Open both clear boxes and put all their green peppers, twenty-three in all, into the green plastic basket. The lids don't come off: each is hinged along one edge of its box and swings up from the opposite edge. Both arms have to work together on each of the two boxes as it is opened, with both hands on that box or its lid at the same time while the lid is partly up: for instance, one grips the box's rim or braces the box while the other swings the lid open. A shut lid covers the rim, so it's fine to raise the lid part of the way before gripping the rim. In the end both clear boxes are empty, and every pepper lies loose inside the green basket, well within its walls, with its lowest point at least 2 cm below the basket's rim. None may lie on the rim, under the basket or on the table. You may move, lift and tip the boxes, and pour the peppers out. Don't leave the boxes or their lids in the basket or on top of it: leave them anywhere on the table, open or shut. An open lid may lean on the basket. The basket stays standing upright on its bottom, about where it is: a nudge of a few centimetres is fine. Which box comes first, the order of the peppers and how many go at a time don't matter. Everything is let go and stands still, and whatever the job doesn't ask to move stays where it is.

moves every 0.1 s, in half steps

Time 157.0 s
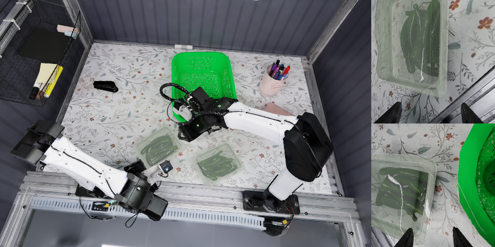C561 R500693342452587507566531568042 L467696307505578563551552431067

R500554500504504498500 L516546504498504496500
R498552500 L516544502498504496500
R490538497 L523530508
R483524494 L527518511
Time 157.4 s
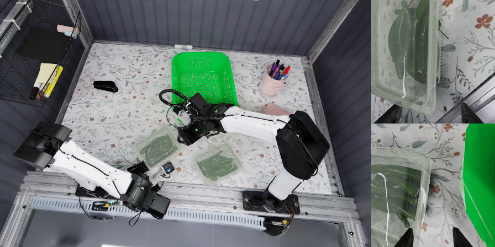C561 R499699341453588508568530567042 L468701308505578562551552431067

R485516491 L525510512
R482514484500498502500 L530506503501506492500
R480512476498492504500 L536502497503508486500
R475512472495488509500 L540500494502508482500
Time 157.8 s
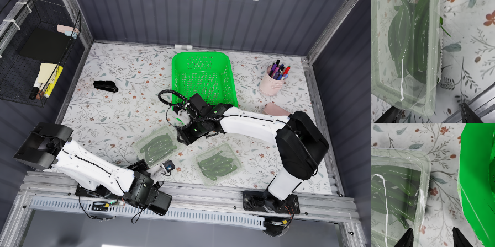C561 R499699342453588510569529566042 L467702310502578562550553432067

R471510467495486511500 L542498494504508478500
R468510463493484513500 L546496494506508475500
R468510463493484513500 L546496494506508475500
R470510463493484513500 L546496496504508476500
R470510463491484511500 L544496498504506478500
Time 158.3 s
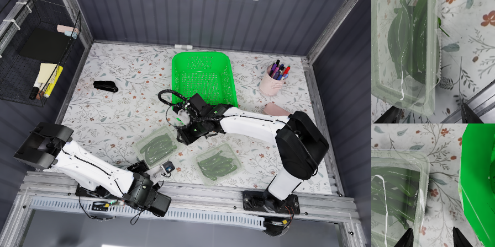C561 R499699342453588511569529566042 L467702309503578563549553431067

R472510462491484511500 L544496498504506478500
R470510463491484511500 L544496498504506478500
R472510462491484511500 L544496498504506478500
R472510462491484511500 L544496498504506478500
R470510463491484511500 L544496498504506478500
R472500460491484511500 L546490496504506478500
R476488458491484511500 L546484494504506480500
R474468460491484511500 L544464496504506480500
R472448462491484511500 L542442500504506480500
R469436467493484511500 L537428507502506480490
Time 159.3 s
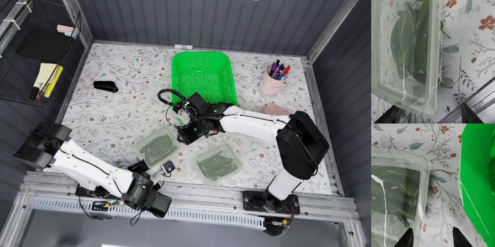C561 R499697342455589509569529566042 L468699309504578563550553431065

R463426475495484515500 L529424513502506480490
R458424482498486516500 L520428522504506484486
R454424486498486516500 L513434529507506487491
R453428490495486515500 L507434535507506489483
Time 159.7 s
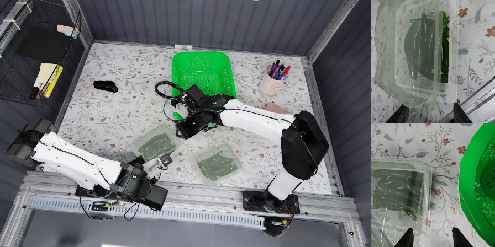C561 R497689344455589509569528566042 L466690311505579561552550431046

R451434493493486515500 L508432539507508489487
R453450494484488506500 L506430544507508487479
R455466494473488495500 L506428546507508487485
R455474492465488489500 L503428550509508487470
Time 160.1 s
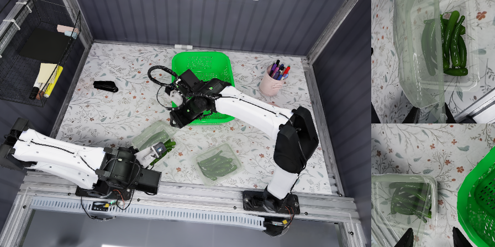C561 R492679351456589509570528566042 L461682317504580560553549431016

R461480488460488486500 L501426556509508487477
R473490470461486488500 L510440545504510484492
R483502453463486489500 L525460526496512478500
R513514467469490489500 L521476514490514483500
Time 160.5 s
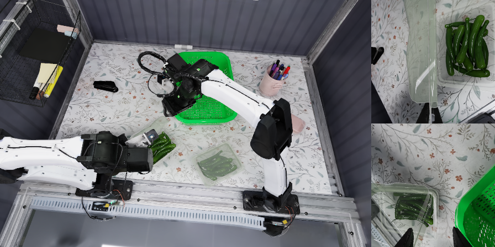C561 R488676356461592502572529563042 L456675323505580560553549431001

R533516489473496487500 L515484509487512485500
R538514500479498488500 L513488505487510487499
R548512520485498489500 L515490505485510485499
R560510534489496491500 L515488505482510484499
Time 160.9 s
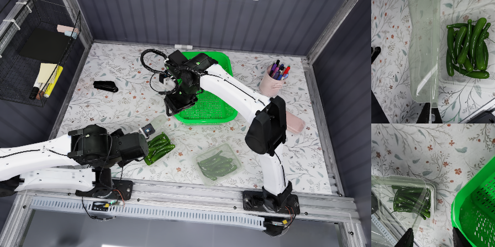C561 R491676358464593495572532561042 L454674326508583556556543429001

R559512525499498494500 L513488507480510480499
R553518505508500497500 L515488505478514480499
R540522474516502500508 L520490500484516483499
R525502467531504507508 L526492494489520487499
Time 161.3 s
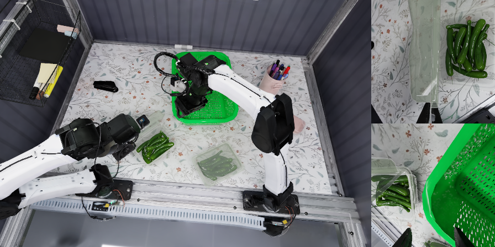C561 R500682358468594492575530558046 L452673328510586549561534428001

R509482473544506514505 L527494489495518488499
R498482476548510518500 L527496489495516488499
R492494477548514520500 L527496489495512488499
R492508475548516522500 L525496492495512488499
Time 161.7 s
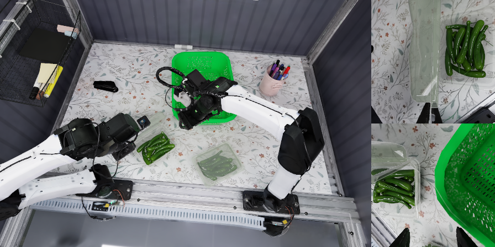C561 R502683347463592510574523563050 L453673328513586549557534425001

R490514475550518523500 L523496492495510490499
R486514479551520527500 L518496494497506492499
R484498502542518524500 L512496499499504494499
R483494510539518526500 L504496502
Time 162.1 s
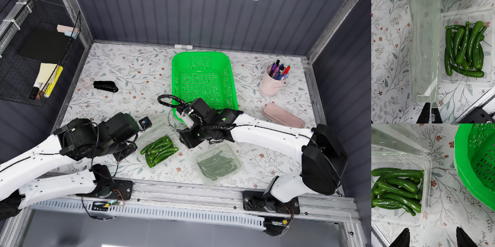C561 R502689338457586526575518564050 L456673326518587546555530422001

R485492513535518525500 L502496502
R494500503532518523500 L500496504
R494496497528514521500 L499498506
R493488507526514518500 L497498506
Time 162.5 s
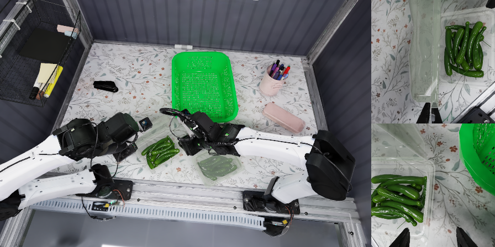C561 R501692335452580536576517563050 L456673326519587545555528421001

R495484511524514518500 L498498504
R497484510522512516500 L498498504
R503490506519510514500 L498498504
R502492504517510514500 L497498506
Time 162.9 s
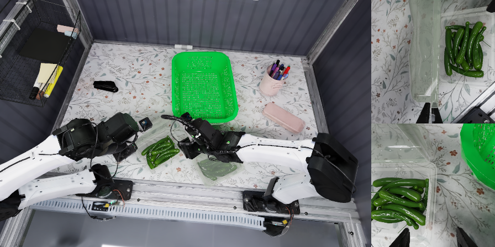C561 R501693334449575542577517562050 L456673326519587545555529421001

R502492502517510514500 L499498506
R502490504515510513500 L498498504
R503486508515510511500
R503482514513508509500
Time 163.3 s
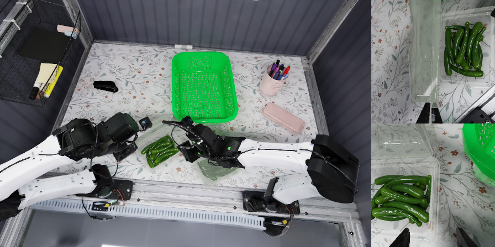C561 R500694333448572545577517562050 L456673326519587546555530422001

R503484514511508507500
R505486512509506505500
R507488509509506505500
R507490507507506505500
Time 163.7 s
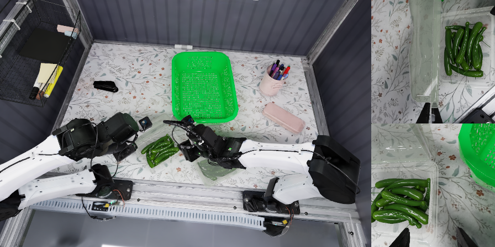C561 R501692334447570548578516561050 L456673327519587546555530422001

R505494506504504504500
R500496504
hold
hold
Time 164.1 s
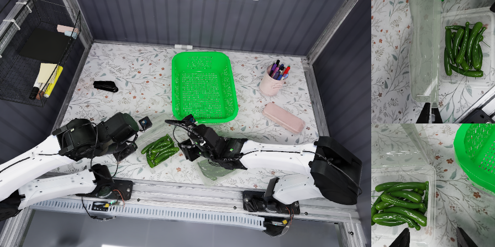C561 R501692335447568551578517560050 L456673327519587546555530422002

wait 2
R488520505
R477538512
R466552523
R463558530
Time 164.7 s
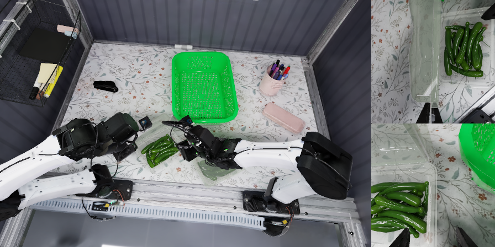C561 R499698336448570550579516559050 L456673327519587546555530422002

R463540532
R461520530
R470510523
R477506516
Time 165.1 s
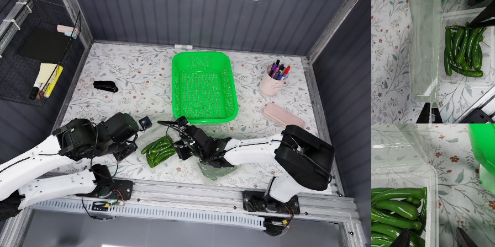C561 R495702339448569551579516559050 L456673327519587546555530422002

R483502510500496500460
R487502507500496500460
R488504505500496498468
R490506503498494498488
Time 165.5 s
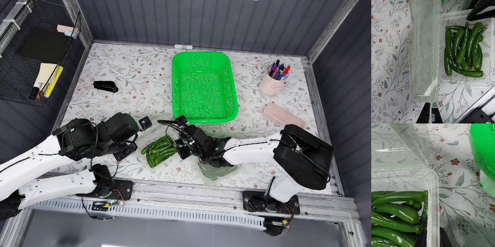C561 R494701340448568551579517559012 L456673327518587546556530422002

R490506503498494498489
R492506503498494498489
R496506500500496498489
R498506498 L504500498498502498521
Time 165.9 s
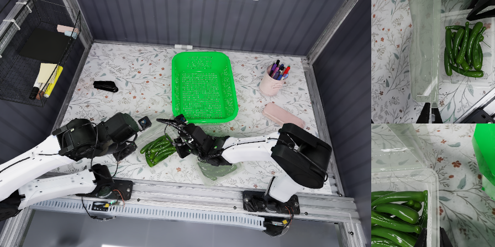C561 R493701341447568551579517559012 L455673327517587547556531423004

R500506498 L506500497498502498521
R500506498 L506500497498502498515
R502506498 L504500500
R502506498
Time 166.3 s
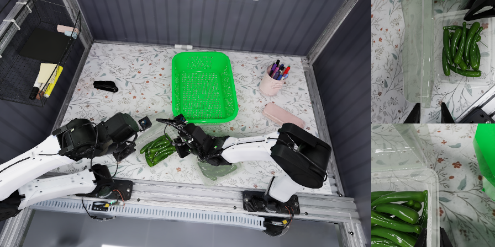C561 R493701341447568551579517560012 L456673326518587546556530422021

R504506498
R504506498 L489500491
R504506498 L478498484
R504506498 L476500484
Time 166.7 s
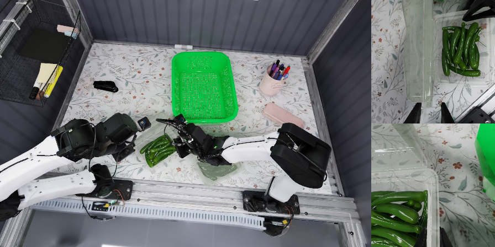C561 R493701341447568551578516561012 L455672326520586547556529422021

R504506498 L470504481
R504506498 L466508479497498506500
R504506498 L464510479497496506500
R506506497 L462510480497496506500
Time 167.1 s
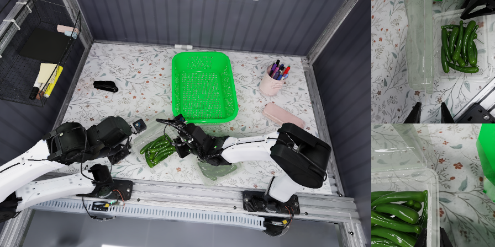C561 R493701341446568551578516561012 L453672324522586547555528422021

R506506497 L464510481497496508500
R504506498 L464510483497496508500
R504506498 L464510483499496508500
R504504498 L467508487501494506500
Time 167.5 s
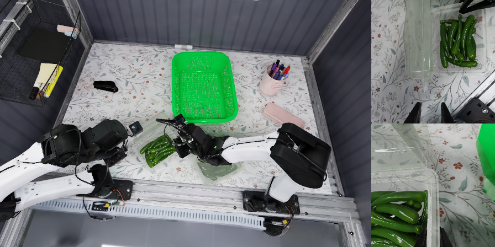C561 R493701341446568551578516561012 L451672321522586546555528421021

R504504498 L473508491501494508500
R504504498 L476508496499494508500
R504504498 L478508500501494508500
R504504500 L480508500501494508500
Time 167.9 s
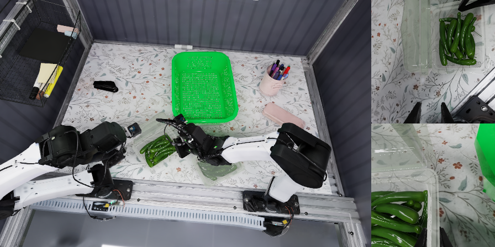C561 R493701341446568551578517560012 L450672321522586546555528421021

R504504498 L480508498501496508500
R504504498 L482508500501496506500
R504504498 L488506499
R504504500 L492506501
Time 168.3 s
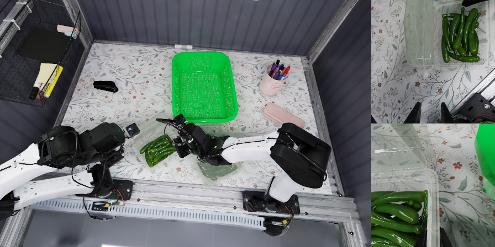C561 R493701341446568551578517560012 L448672321520586546556529422021

R504504498 L496506500
R504504498 L498506500
R504504498
R504504498
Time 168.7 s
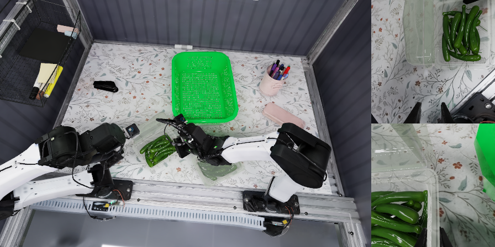C561 R493701341446568551578517560012 L447673320519587546555529422021

R504504498
R504504498
R504504498
R502504498
R502504498
hold
R508492497496504496490 L503488494498504498500
R516482496493508495490 L505476485498506496500
R506474503492516503490 L516450476497514490500
R493466515495524511490 L527426471497518486500
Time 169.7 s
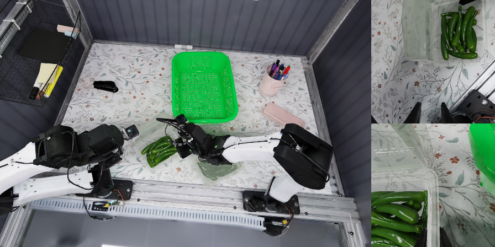C561 R494702340449571549580518557012 L449669318524586545552528419021

R470458523494532521490 L546422476499514486529
R456454526495540527490 L560430478499512492529
R435444530495540533490 L574458477500506500516
R421436534495540537490 L582474476502500504500
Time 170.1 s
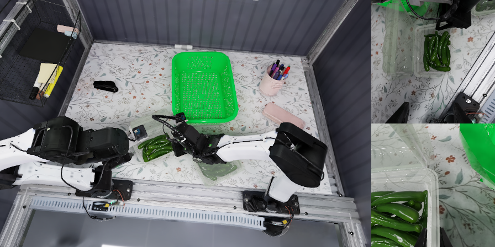C561 R491701341455572552587524543012 L459660314531586541542526413049

R406416545499524536490 L593494465509496507500
R395396558505508534490 L604502458513492509500
R407374581513494531490 L612512449519490506500
R421356596517486529490 L613516445520486502500
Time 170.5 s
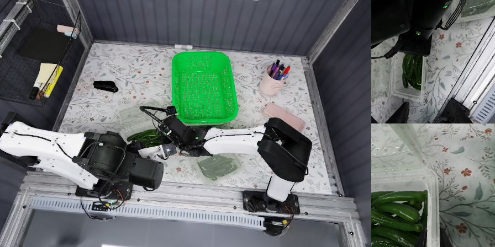C561 R481696347453573550588530538012 L476664306521586546534538414049

R446350610520480522490 L603516446522488498500
R460350612524474516490 L594512449522488496500
R474354607527466511490 L576508459520488494500
R484358602531460507490 L565508464518490494500
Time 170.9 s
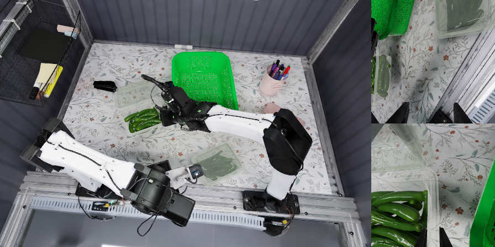C561 R481683363449571549584528546012 L490669297516582555535547419049

R498364603535456505490 L544502476514492495500
R506366602537454505490 L531496483510494495500
R518374601540452502490 L517492490508496495500
R523380598542450502490 L510490495506498495500
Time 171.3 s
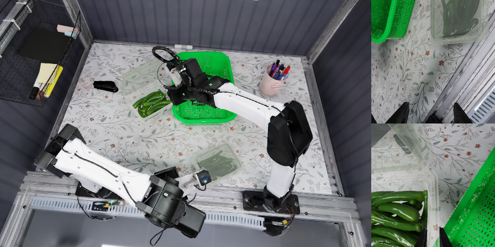C561 R488673379445570545576520562012 L494670294516580558538549422049

R529386594542450502490 L506492497506500497500
R535390593544450502490 L504492498
R539392589546450502490 L504492498
R542396586548450501490 L504492498
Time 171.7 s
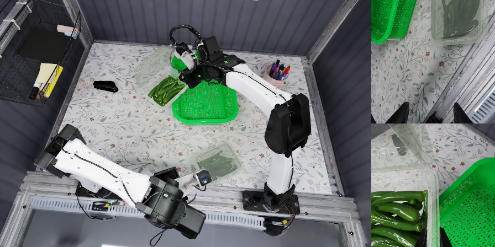C561 R499667393441570541564509577012 L495670294517579559538550422049

R546400584548450501490 L504492498
R550404584550450501490 L500494500
R552410581552450501490 L496498502
R556416577552452501490 L494500503
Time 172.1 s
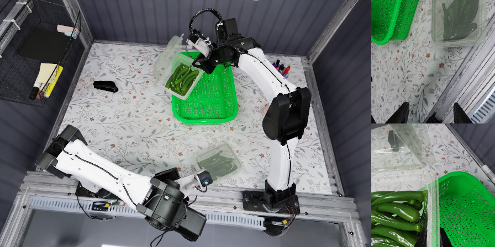C561 R511662407436567538548496587012 L495669294517578560539550423049

R555424573554454501490
R557428571554456501490
R552434563554460501490
R548436560554462501490
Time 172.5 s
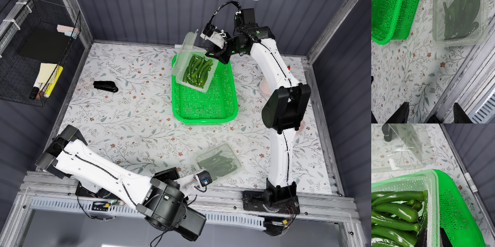C561 R522661417433564538535483592012 L495669294517578560538551423049

R537438553550470501490
R529436553549478503490
R516436543541484504490
R507434535537490507490
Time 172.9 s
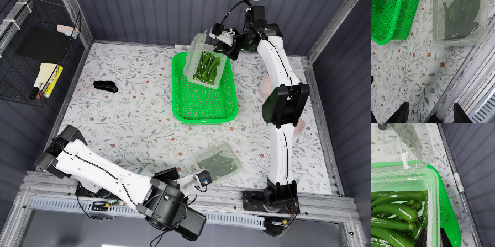C561 R531662424432562539527471592012 L495669294517578560538551423049

R496432524531490507490
R492434517527492509490
R490434517527492509490
R490436517525494510490
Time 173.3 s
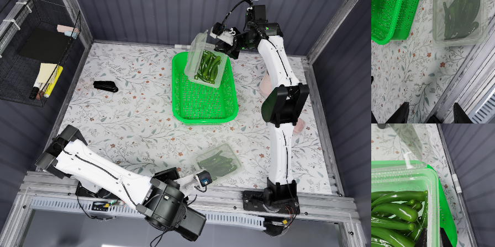C561 R531661425432561540525468592012 L495669294517578560538551423049

R492436517525494510490
R492436517525494510490
R492442517523496508490
R495454515519498506490
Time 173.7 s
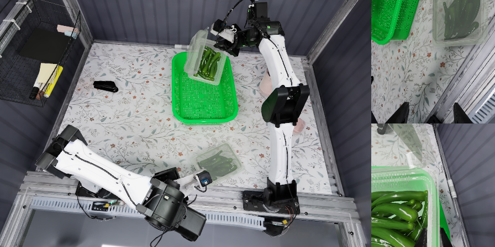C561 R531657427429557542524463590012 L495669294517578560538551423049

R497470510513500505490
R499482506508500501490
R500488502
R502494498
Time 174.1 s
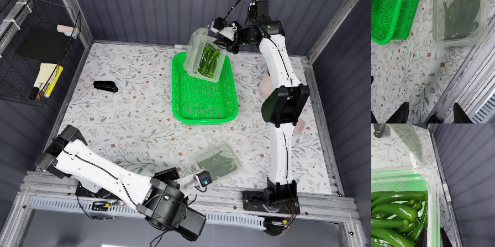C561 R530655428428554544524460589011 L495669294517578560538551423049

R502494498
R502496498
R502496496
R502496496
R502496496
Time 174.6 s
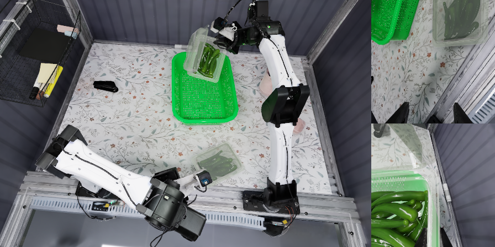C561 R530655428428554544524460589011 L495669294517578560538551423049

R502494496
R502492498
R502492498
R502492498
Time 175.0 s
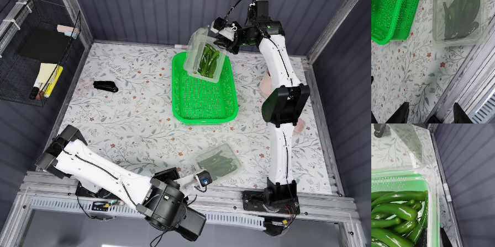C561 R530655428428554544524460589011 L495669294517578560538551423049

R502494498
hold
hold
R500506502
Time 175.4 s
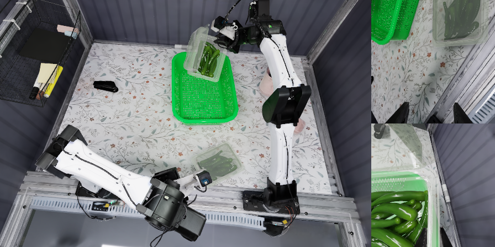C561 R530653427428553544524459588011 L495669294517578560538551423049

R500508502
R500506502
R500506502
R500506502
R501502506508502499490
R501496510518504496490
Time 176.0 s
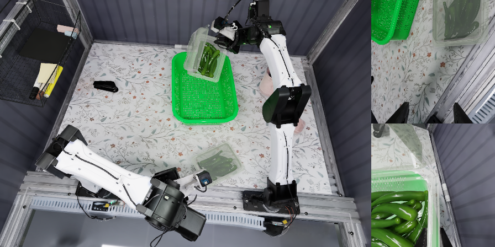C561 R530655427429554544524460588011 L495669294517578560538551423049

R503490514528506495490
R504464522542506496490
R503460514552506495490
R500466502556504493490
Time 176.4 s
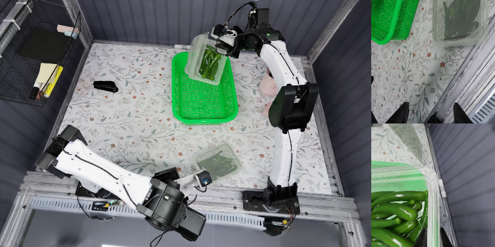C561 R532658427432553551525452584011 L495669294517578560538551423049

R499478490556504493490
R493480489558504492490
R489474487560504492490
R487464487559506490490
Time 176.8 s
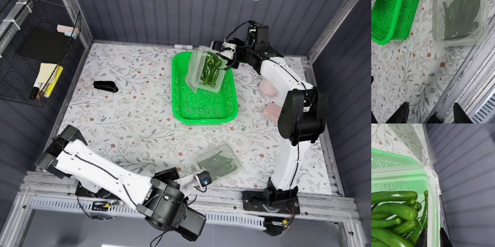C561 R533663420436546561523435573011 L495669294517578560538551423049

R489454485562506492490
R490450483562506492490
R492448481560506492490
R492446479560508492490
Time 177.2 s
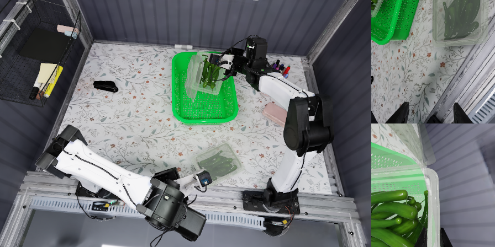C561 R532662415439535571521421558011 L495669294517578560538551423049

R492444477560508492490
R491444473560508492490
R491442473560508494490
R493442473560508494490
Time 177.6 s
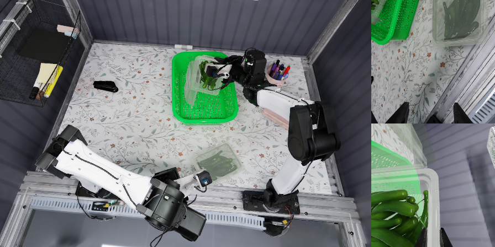C561 R530661408441523577517410540011 L495669294517578560538551423049

R495442470560510494490
R495440468560510494490
R495440466560510494490
R495440466560510494490
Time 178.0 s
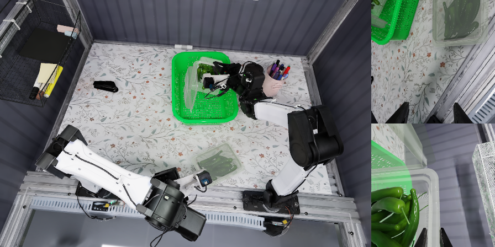C561 R528660402443510581513403521011 L495669294517578560538551423049

R495436466560510494490
R497434468558510494490
R495434468554508495490
R495440468550506495490
